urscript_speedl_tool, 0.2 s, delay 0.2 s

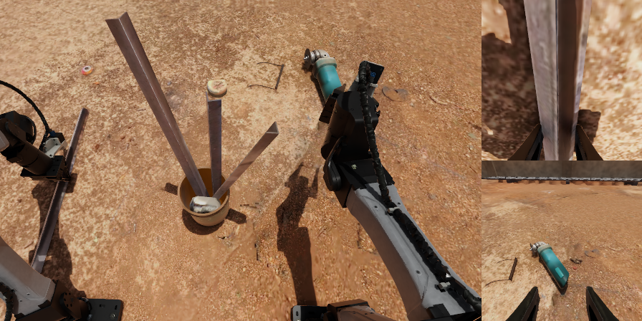R 249 452 387, 41 19 89, 91 0 -42, 48. L -547 745 306, 1 100 -2, 100 -1 0, 33. Camera 759, 0 90 44, 100 0 0

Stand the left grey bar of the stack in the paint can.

speedl(in_tool([0.000, 0.000, 0.000, 0.00, 0.00, 0.00]), a=5) # right
rq_move(122) # right
speedl(in_tool([0.000, 0.000, 0.000, 0.00, 0.00, 0.00]), a=5) # left
rq_move(222) # left
